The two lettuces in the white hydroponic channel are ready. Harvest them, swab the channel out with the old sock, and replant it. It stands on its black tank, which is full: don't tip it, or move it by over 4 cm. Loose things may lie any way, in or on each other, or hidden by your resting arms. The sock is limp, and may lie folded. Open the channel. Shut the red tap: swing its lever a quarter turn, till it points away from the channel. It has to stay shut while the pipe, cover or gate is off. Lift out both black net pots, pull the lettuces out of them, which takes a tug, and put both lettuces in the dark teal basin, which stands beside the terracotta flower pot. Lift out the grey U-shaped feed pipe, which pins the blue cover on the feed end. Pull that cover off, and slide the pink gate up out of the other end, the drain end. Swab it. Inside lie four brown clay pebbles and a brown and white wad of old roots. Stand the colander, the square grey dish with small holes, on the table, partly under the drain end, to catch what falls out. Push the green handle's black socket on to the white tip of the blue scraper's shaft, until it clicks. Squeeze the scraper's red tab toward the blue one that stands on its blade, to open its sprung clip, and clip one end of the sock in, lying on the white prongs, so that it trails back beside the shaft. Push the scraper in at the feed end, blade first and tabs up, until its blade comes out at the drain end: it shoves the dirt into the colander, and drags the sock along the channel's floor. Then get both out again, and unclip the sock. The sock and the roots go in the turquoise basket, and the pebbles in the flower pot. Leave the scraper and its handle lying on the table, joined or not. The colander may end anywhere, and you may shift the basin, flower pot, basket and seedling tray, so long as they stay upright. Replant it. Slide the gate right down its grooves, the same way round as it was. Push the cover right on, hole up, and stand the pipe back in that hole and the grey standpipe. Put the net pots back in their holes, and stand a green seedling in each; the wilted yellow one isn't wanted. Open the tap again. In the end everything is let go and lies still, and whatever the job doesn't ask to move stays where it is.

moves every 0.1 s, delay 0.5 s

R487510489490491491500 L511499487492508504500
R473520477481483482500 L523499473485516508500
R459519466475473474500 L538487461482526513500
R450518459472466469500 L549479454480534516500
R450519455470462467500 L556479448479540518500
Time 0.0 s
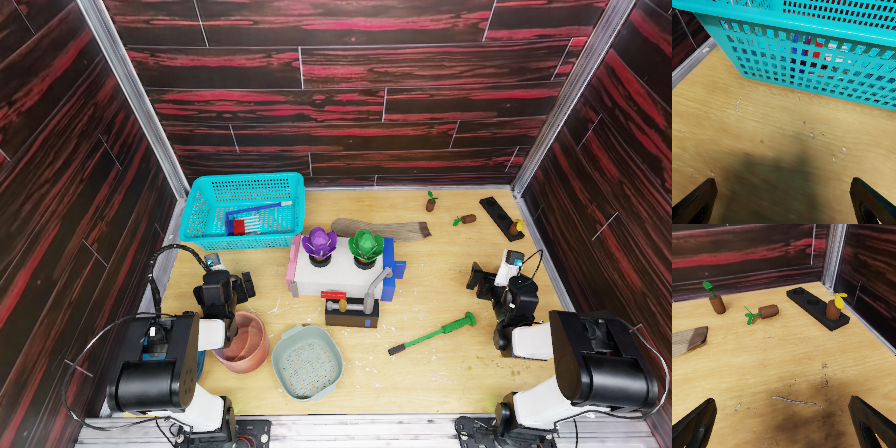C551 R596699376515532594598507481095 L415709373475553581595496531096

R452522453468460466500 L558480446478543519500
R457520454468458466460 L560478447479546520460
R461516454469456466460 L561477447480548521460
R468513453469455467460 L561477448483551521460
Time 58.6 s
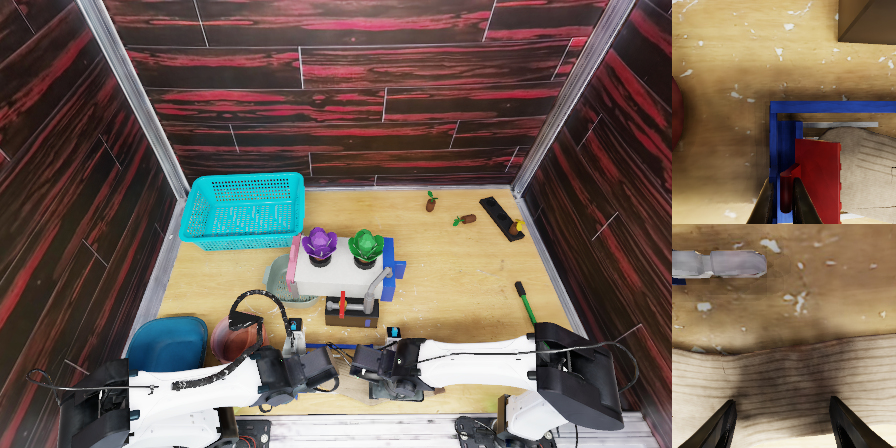C551 R523718305500599513600501495065 L470711315505590544600496497015

R488502508504500504500 L499499499
R488502508504500504500
R488502508504500504500 L501498500
R488502508504500504500 L501498500
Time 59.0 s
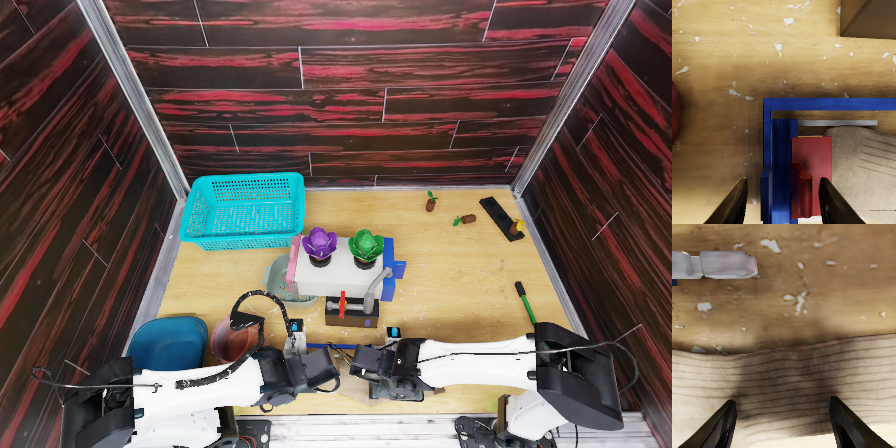C551 R523718305500599513600501495065 L470712314504590543600497497052

R488502508504500504500 L501498501
R488502508504500504500 L501498501
R488502508504500505500 L502499501
R488502508504500505500
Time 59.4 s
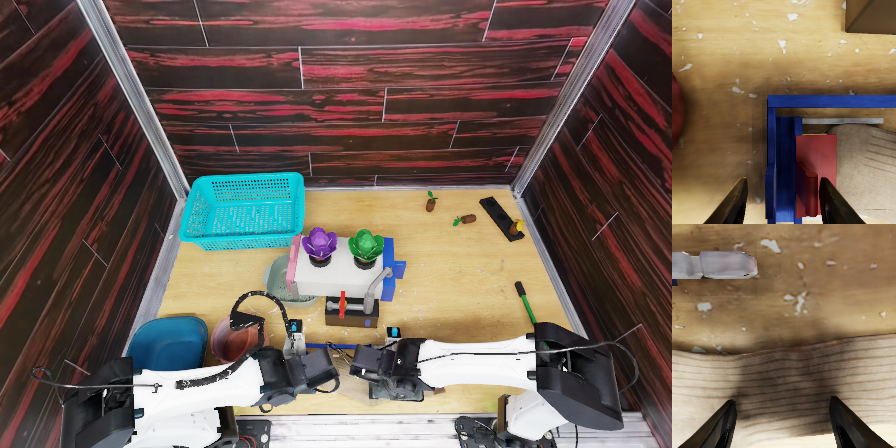C551 R523718305500599513600501495065 L469712314503591542600498497052

R491500506503499503500 L495489495499500503500
R494498504502499502500 L488478489498500506500
R497488504 L492459495498501506500
R501478503502499501500 L497446503499503505500
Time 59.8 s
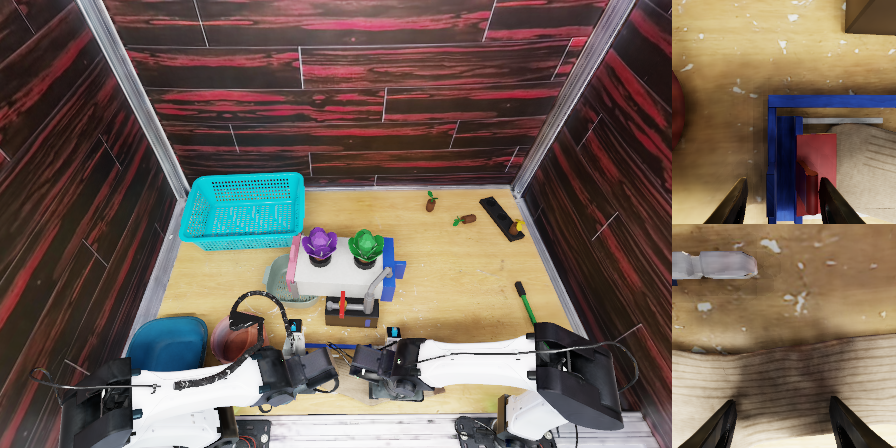C551 R523718305500599513600501495065 L469712314503591542600498497052

R498469504502499503500 L503439521500504503500
R495460506504499505500 L505438535501505503500
R491466508505500507500 L508440550504507502540
R492476508504500506500 L514443557505510502540
R495486507504500504500 L517448564509513501525
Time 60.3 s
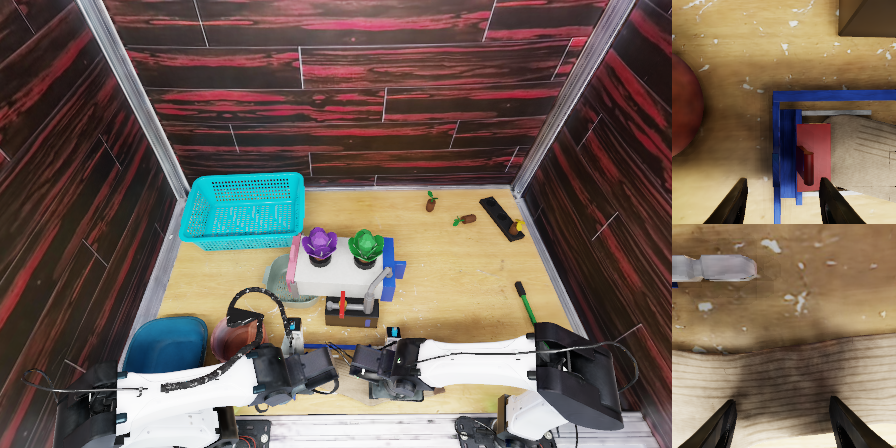C551 R524718305500599513600500495065 L469704313502591542600499496052

R495488507504499504500 L521449570513516500500
R493488508504499504500 L522453574518518499500
R492488509504500505500 L523454579522519499500
R493489508504500505500 L518464571520516499500
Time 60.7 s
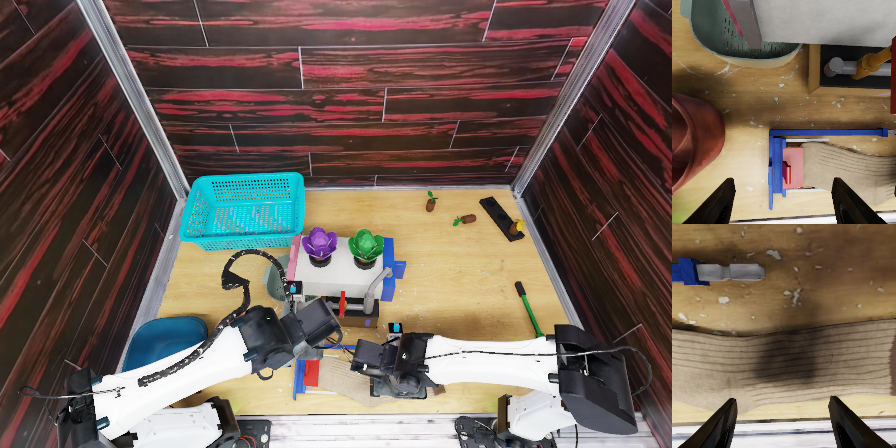C551 R524710305499599512600502495065 L472681328504589546600497497091

R494491507504499504500 L513471562518512499500
R497495505503499502500 L511480541513508499500
R498498505 L510484526510506498500
R498500504 L511486515508505498500
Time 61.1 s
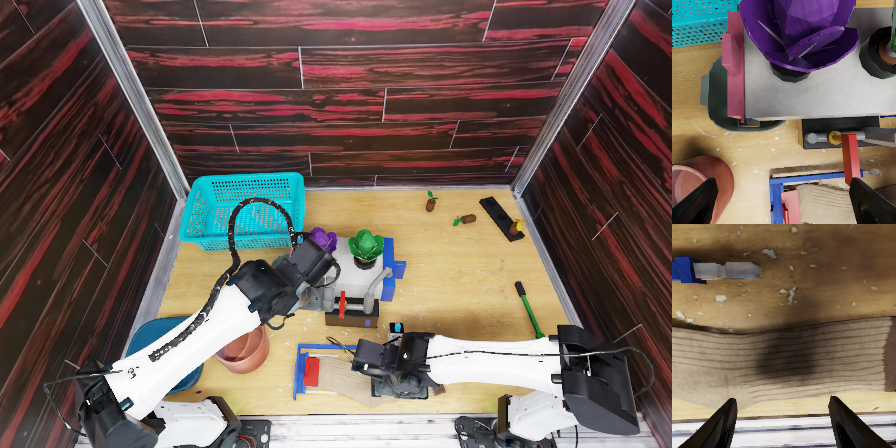C551 R524710305499599512600501495065 L475668347509584554599498488095

R499500503 L509487513507503497500
R499501502 L508488512506502497500
L507489511505501497500
L506491509504501497500
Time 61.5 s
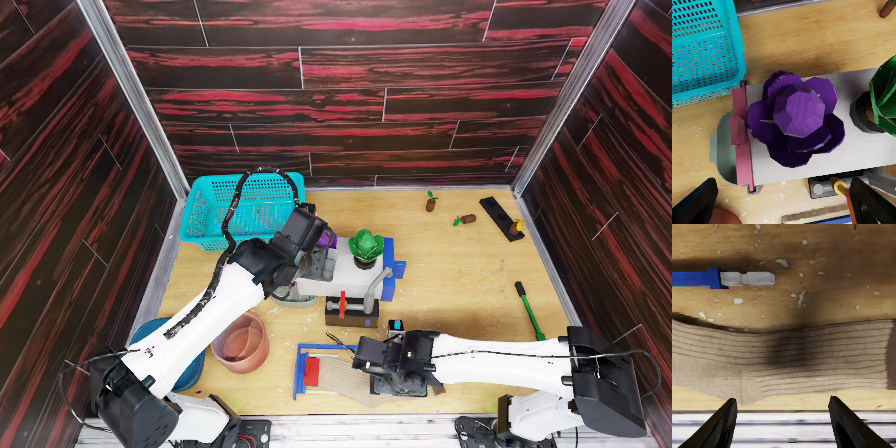C551 R522707305496599514600505496065 L476663362512577563598501479095

L504494507503501498500
L502497504
hold
hold
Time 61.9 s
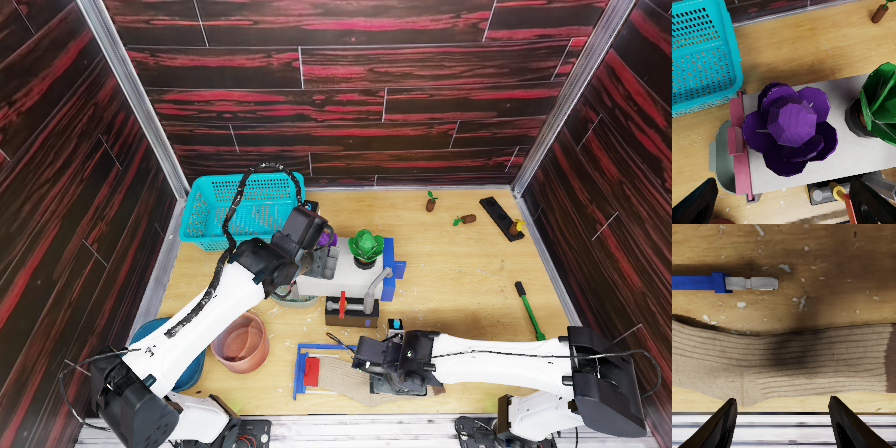C551 R522707306495599515600505497065 L477662363514575565597502476095

hold
hold
hold
R501492491497492508500 L502505507501499499500
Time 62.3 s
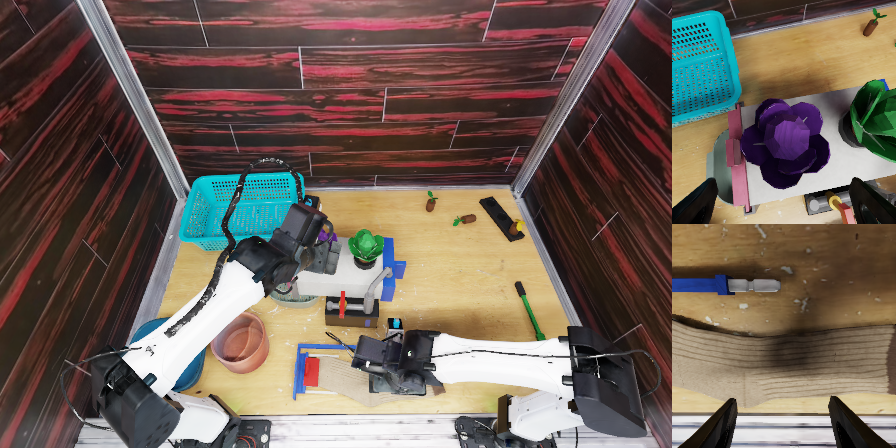C551 R522707306495599515600506496065 L478660365517572567597500475095

R501482483494483517500 L505509516503499498500
R503469481495476531500 L506517522502498498500
R501459483498473541500 L505525524
R498454495507472546513 L503529519
R493450504516473549513 L502529514499499501500
R490445515528474547507 L502523508
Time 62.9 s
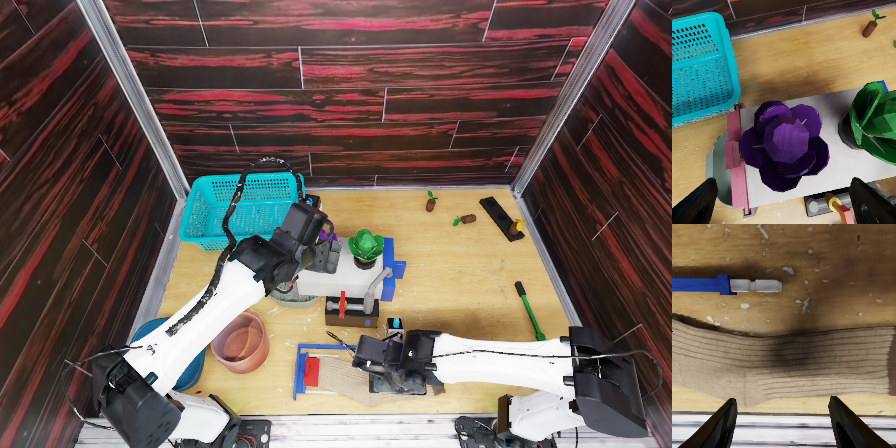C551 R523706306490598514599510501065 L479660367517571568597500476095

R490439521537476544500 L501520505498500501500
R491434522546477538500 L499516502
R493431521553479534500 L498513500
R494433513558478527500 L498509496
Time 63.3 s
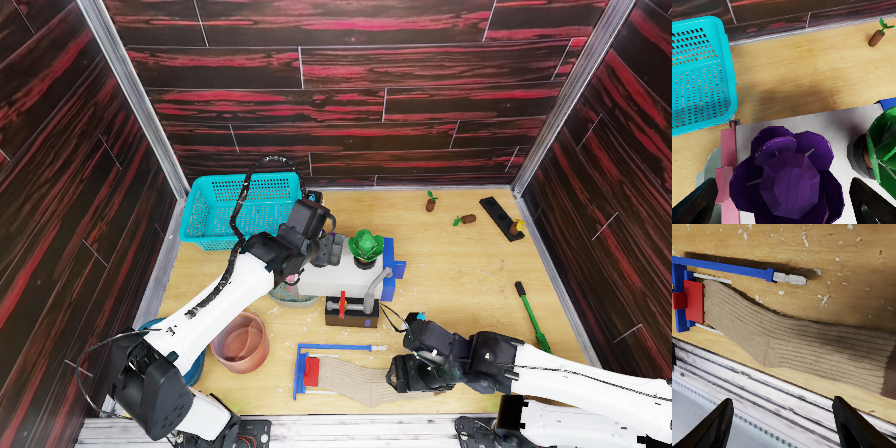C551 R527694305453587513588545517074 L480665374516571569598499478095

R495434506561478522500 L498506494
R494438496562478517500 L498506494498500502460
R494440487563478514500 L498506494498500502460
R493454484553481510500 L497506494498500502460
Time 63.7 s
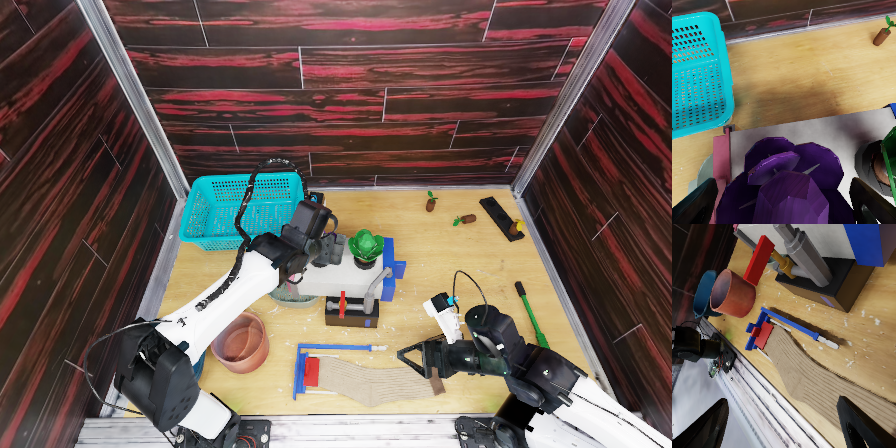C551 R529677316419548533558564550077 L481668376516571569598499478095

R494466484542485507500 L497506494498500502460
R495477485528489504500 L497506494498500502460
R497484487518491503500 L497507494
R498488489512493502500 L494499491496500503490
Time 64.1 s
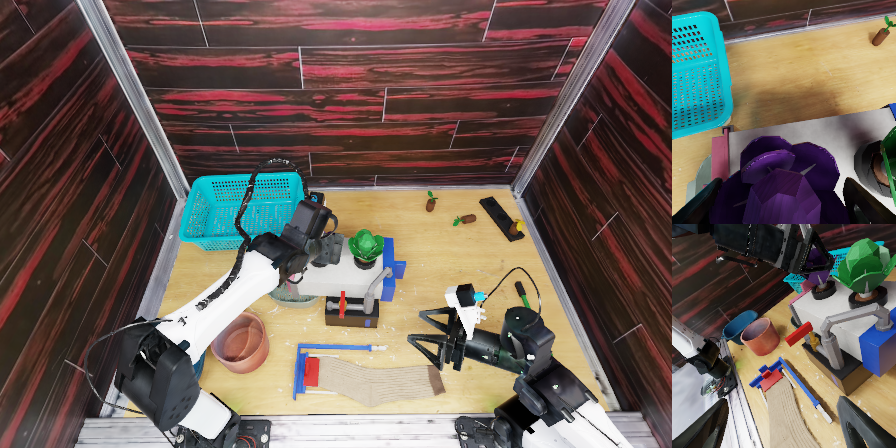C551 R530664321410518540543541580077 L481668376517570569598498478086

R498492491508494502500 L492492488494500505490
R497495491506495501500 L491478487493500505490
R498496492505495501500 L491466487493500506490
R498498494503496501500 L494457483492501506490
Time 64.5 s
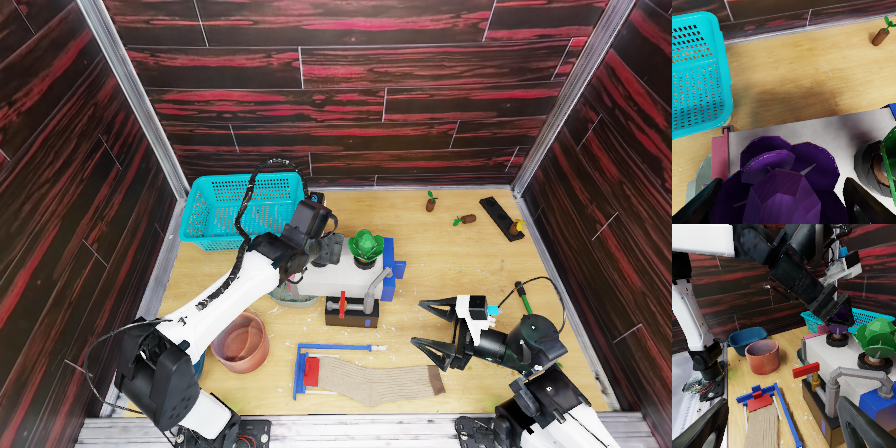C551 R529656320406499533533511594077 L481668376517570569598498478086

R499498495502497501500 L498456479491504507490
R499499497 L511460468490511507490
L523463457490518506490
L540472444492529502490
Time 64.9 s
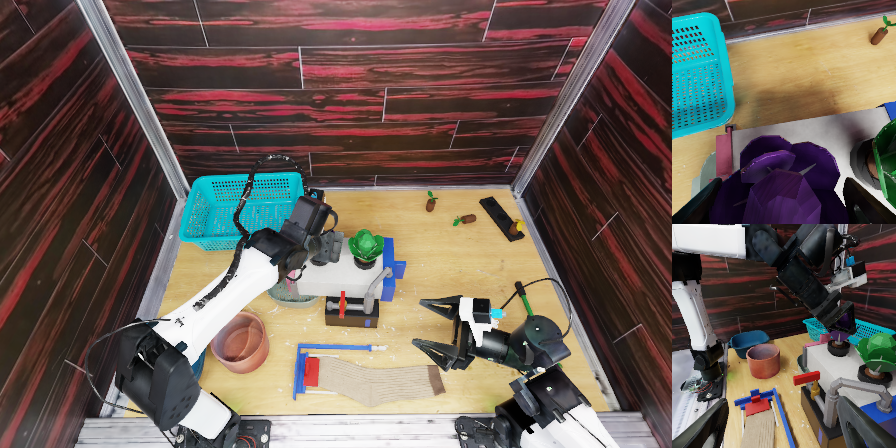C551 R529654319405497531531507595077 L481664375516572567597499478086

L550478437494536499490
L555487431497543496490
L557484427500547491490
L554479426504549485490
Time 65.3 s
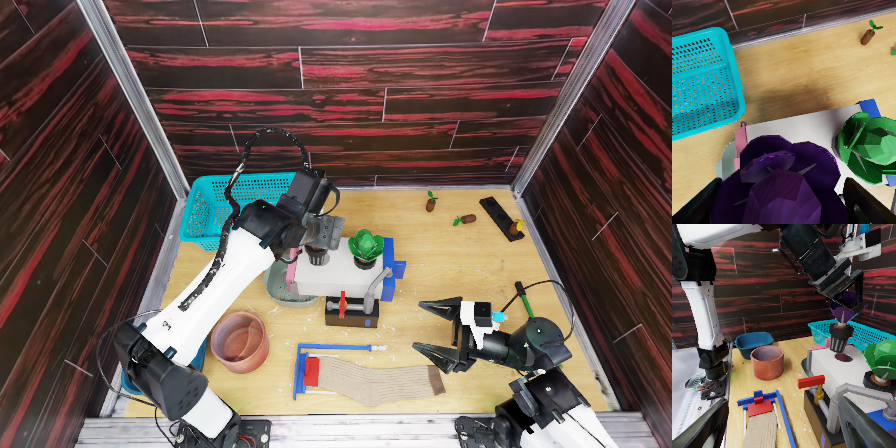C551 R529654317404495528527504596077 L482648370516576563596502473086

L553479428506550482490
L546482442506543482490
L539483454505536484490
L528483474505523486490
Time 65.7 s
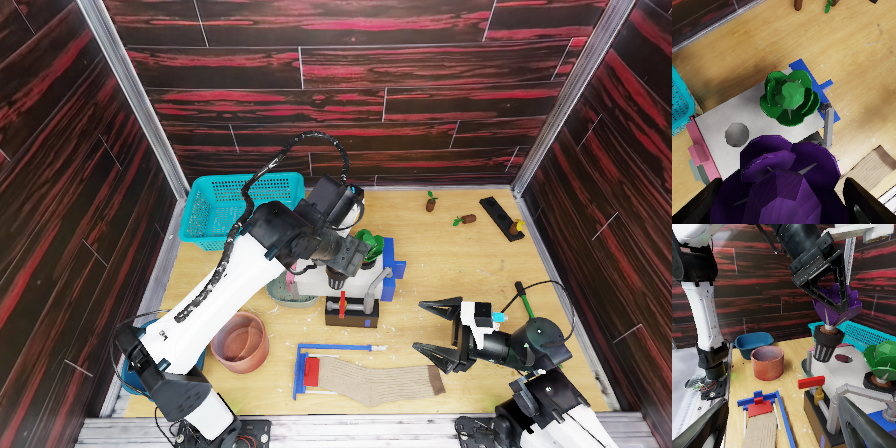C551 R529654317404495528527504596077 L499645348537582544577500436086

L519482486504514488490
L513481494504508489490
L511480496504505490490
L509481497503504491490
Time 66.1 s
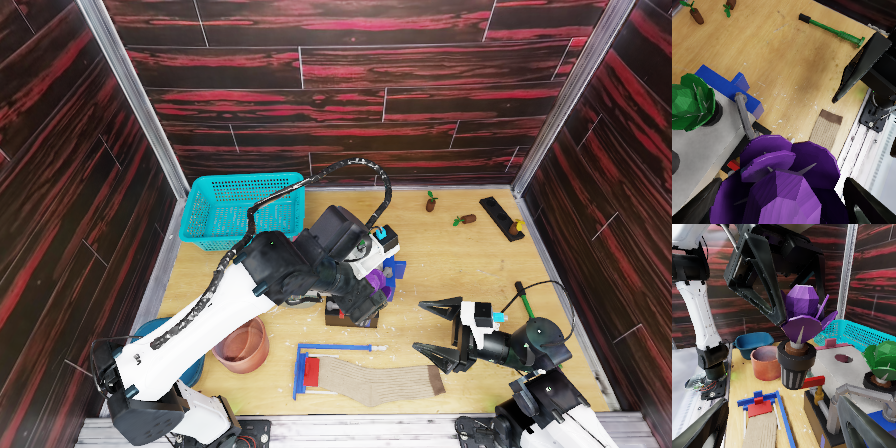C551 R529654317404495528527504596077 L510645328559577523543494410086

L509482497503503492490
L508484497502503493490
L506488498502502494490
L504492500501501496490
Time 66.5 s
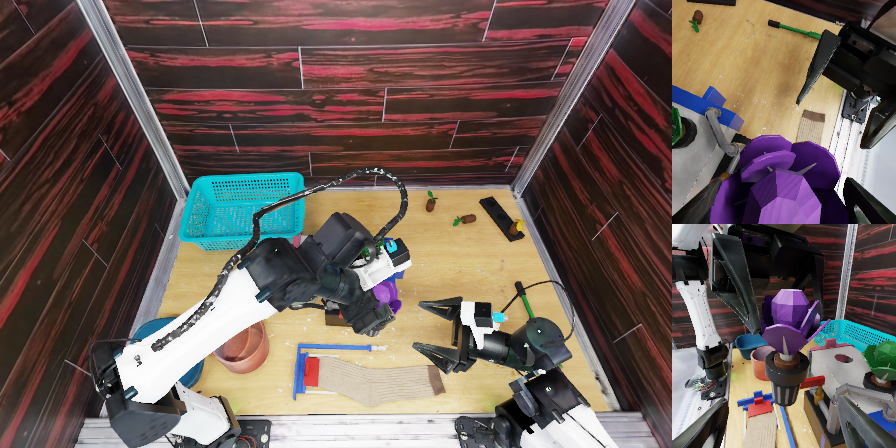C551 R529654317404495528527504596077 L513645326563575518534494406086

L502495500
hold
hold
hold
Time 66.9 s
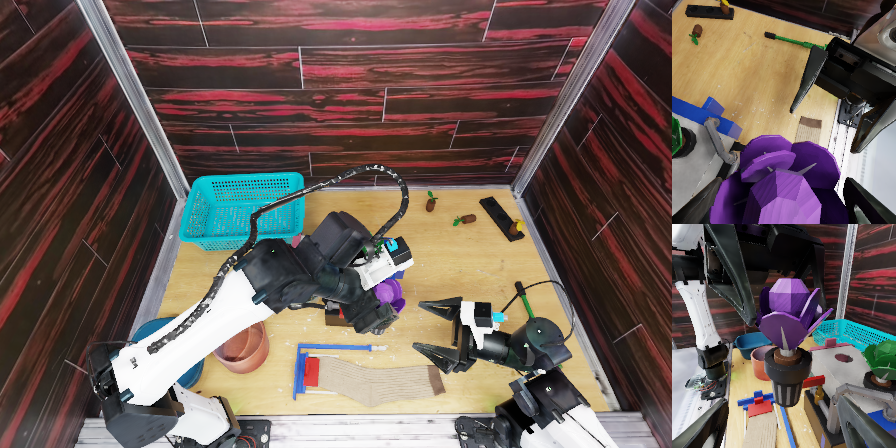C551 R529654317404495528527504596077 L515641325568571518531494405086

R496497506503503501500
R492494511505505502500
R483494516506505502500
R478494520506506502500
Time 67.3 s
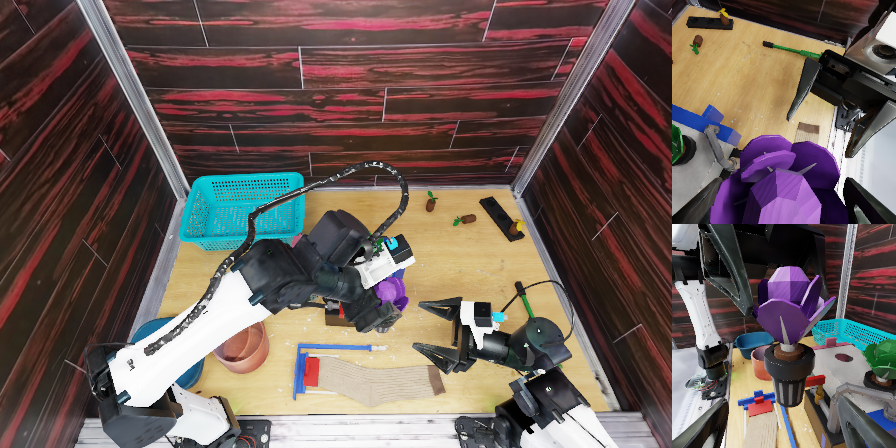C551 R529654317404496528527504596077 L515640325570569518531494405086

R474494520506505502500
R473491518506505502500
R475486515507504503500
R477482513508504504500
R482478510508503504500
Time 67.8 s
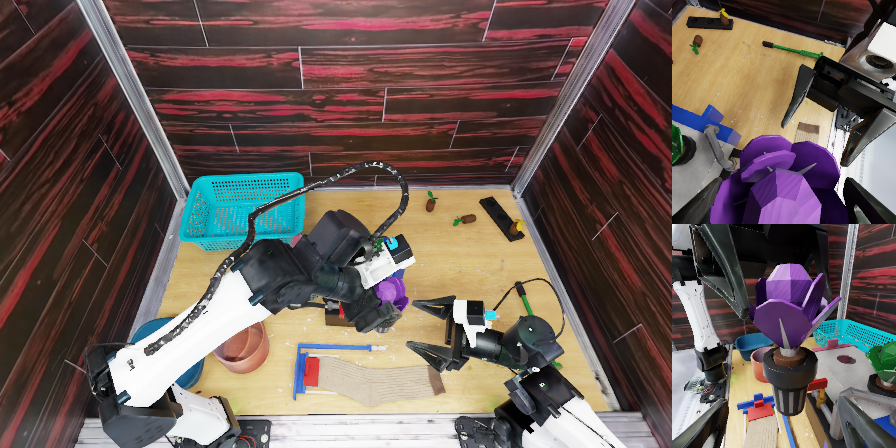C551 R525655319404496527527505596077 L515640325570569518531494405086

R486478507508502504500
R492477506508502505500
R495479505507502504500
R499480504507502504500
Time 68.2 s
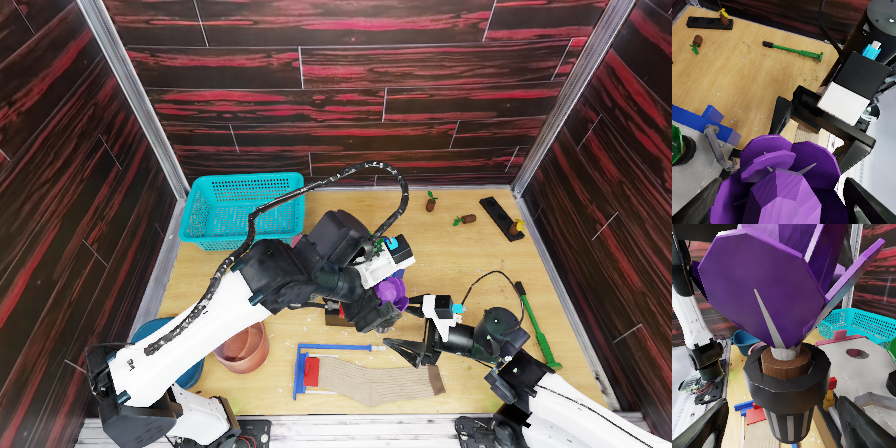C551 R514661322404502527527509596077 L515640325570569518531494405086

R501480502507501504500
R501480502507501504460
R501480502507501504460
R500481501506500503460
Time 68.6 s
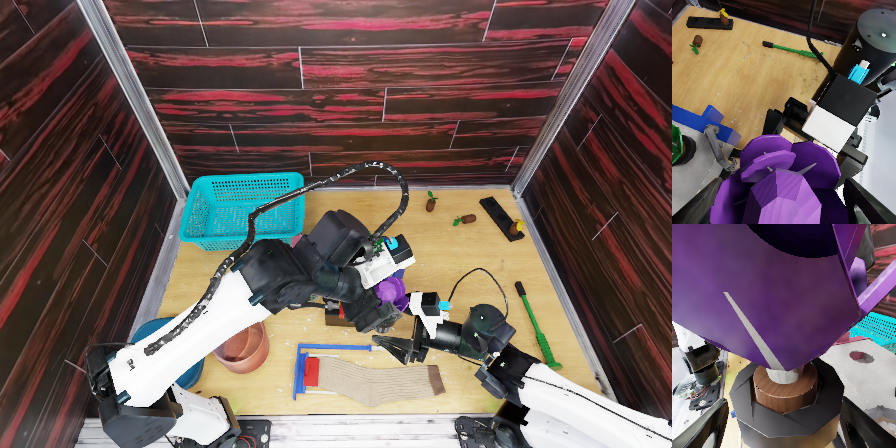C551 R511661323404502527527508596077 L515640325570569518531494405086

R500482502506501503460
R500482501506501503460
R500483501506500503460
R500484501505500503490
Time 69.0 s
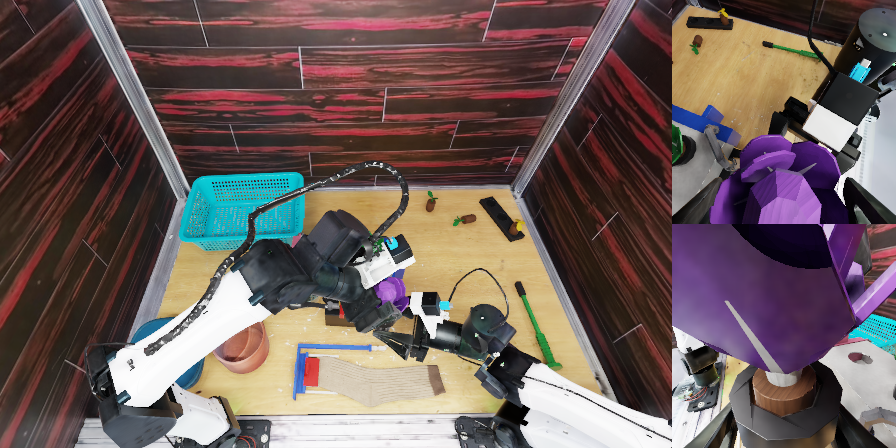C551 R511660323404501527527508596055 L515640325570569518531494405086

R500485501505500503490
R500485501505500503490 L500502500
R500487500505500503490 L500503500
R500488500504500504490 L500504500
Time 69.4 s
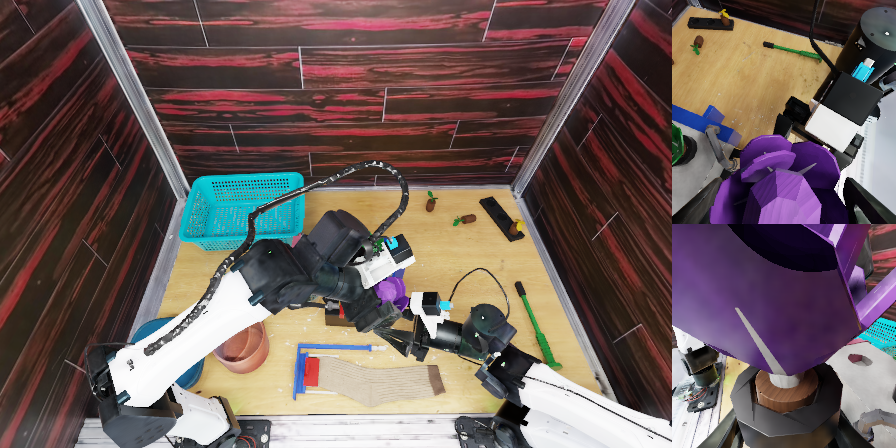C551 R511659323404501527527507596049 L515640325570569518531494405086

R500489499504500503490 L500505499
R500510499497500497490 L505489502502501495490
R500532498490499491490 L511473505506501489490
R501548497485499487490 L513460505509501484490
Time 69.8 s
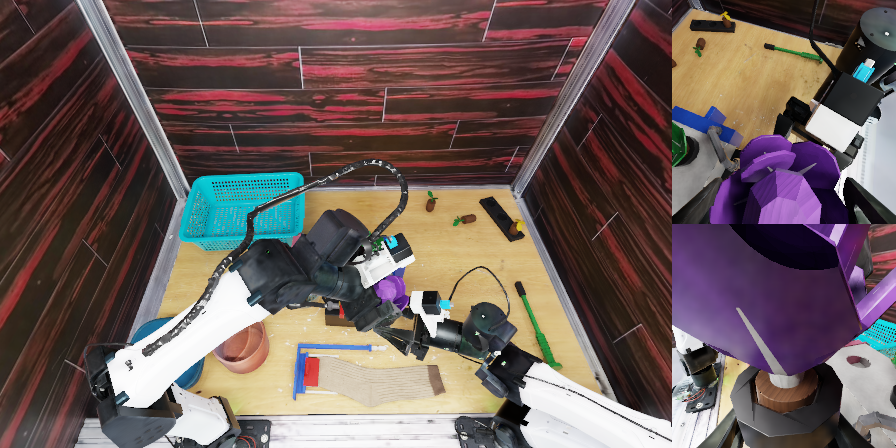C551 R511659324404501528528506596049 L515639325570569519531495405086

R503564495480499483490 L515446505512502479490
R504575492476499479490 L515436506514502476490
R506587490473499476490 L516426506516502472490
R508596488470499474490 L516417506518502470490
R511601486468499473490 L515410504519503467490
R511599486469499473490 L515411504519503468490
R510593485471499475490 L514418503517503470490
R509573485477499481490 L509442502512502479490
R509557486481499486490 L506466502507501487490
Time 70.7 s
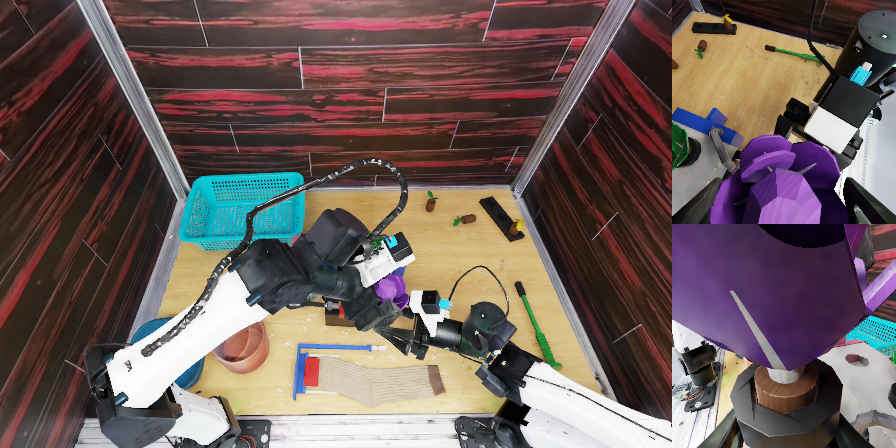C551 R512659324404502528528506596049 L515638325570568520531495405086

R508551487484499488490 L504478502505501492490
R508549487484499488490 L502481501504500493490
R507544488485499489490 L501483501504500495490
R505531491489499492490 L500487500503500496490
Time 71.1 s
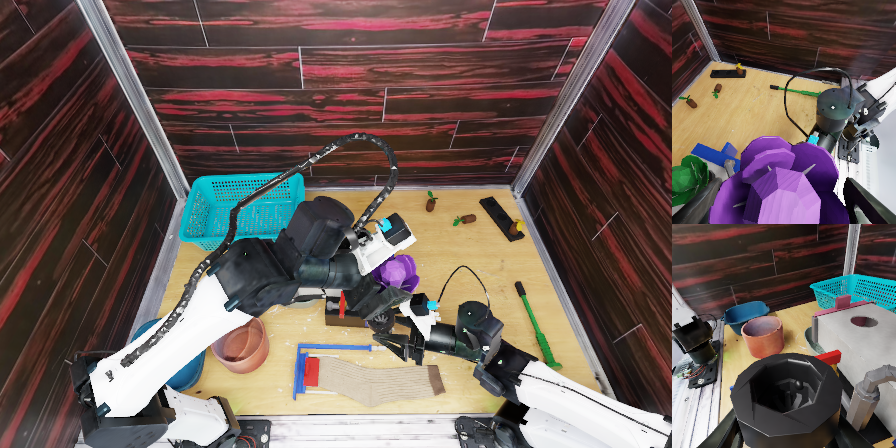C551 R512672324406519527530516594049 L518621326584548526529501404086

R503518494493499495490 L499491500502500497490
R502509496496499498490 L499497500
R500503498
L499503499
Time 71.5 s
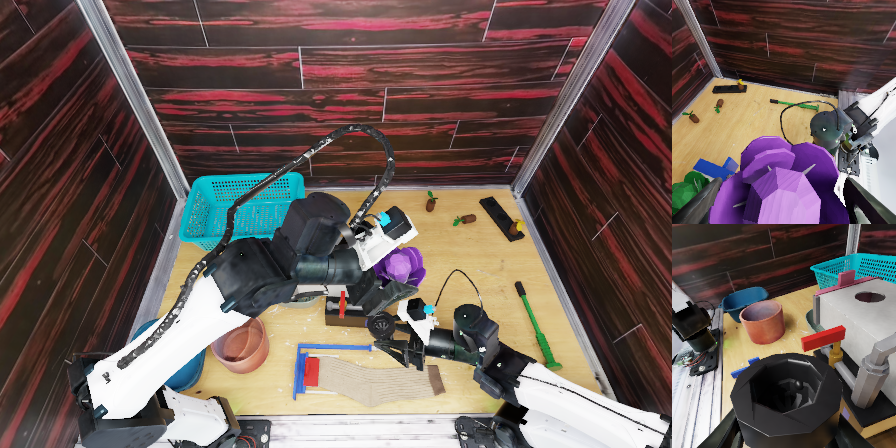C551 R514681322407527525531521593049 L520618327586544526528502404086

R500499500500500500460 L500504500
R500498500500500500460 L500504500
R500498500500500500460 L500504500
R500497501 L500504500
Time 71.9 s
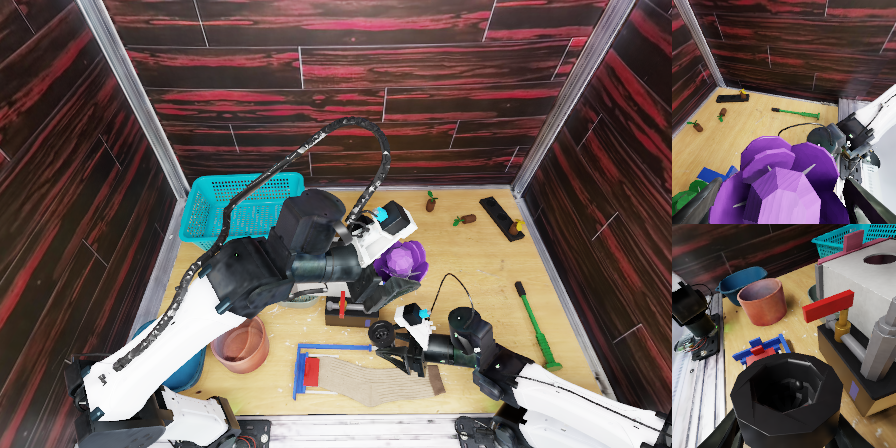C551 R515685320408533523532525592044 L520614327588540527528503404086

R500497501 L500504500
R499496501 L500504500
R500496501 L500504500
R500496501 L500504500
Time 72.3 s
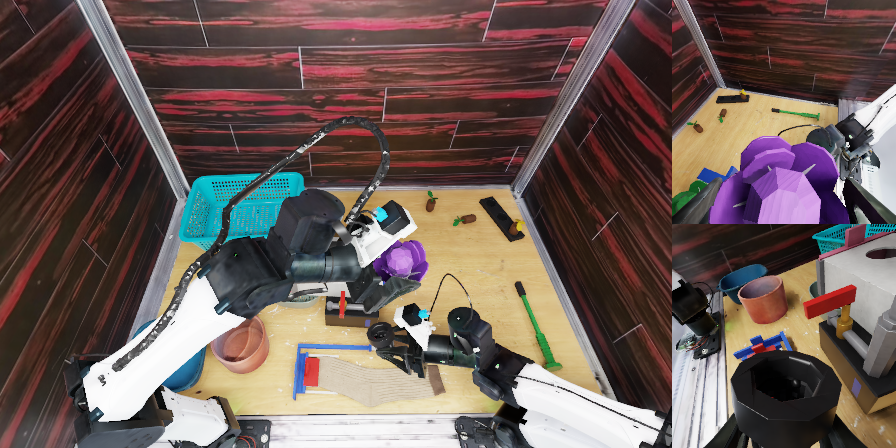C551 R515686320408533522532526591044 L520614327588540527528503404086

R500496501 L500504500
R499497502 L500504500
R499497502 L500504500
R499497502 L500503500
R499497502
R499497501
R499498501
